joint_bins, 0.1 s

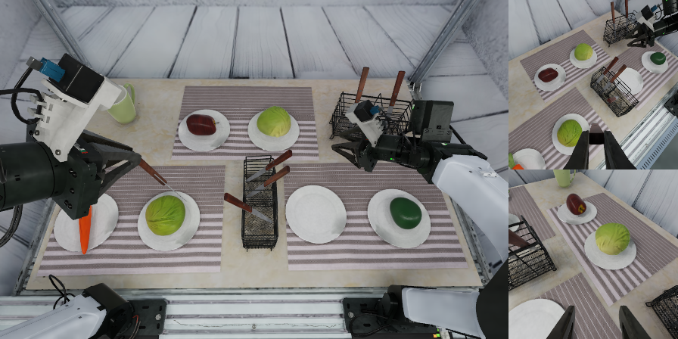R joints -4 84 54 -19 -49 -41, 365 -206 174, 50 71 -50, 82 -57 1, 40. L joints -32 65 108 -85 7 2, 183 165 411, 56 -50 -66, -63 -78 5, 16. Camera 1 4 712, 47 -1 -88, -1 -100 0

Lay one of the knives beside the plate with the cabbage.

130 131 134 118 124 119 109 140 119 110 139 131 130 31
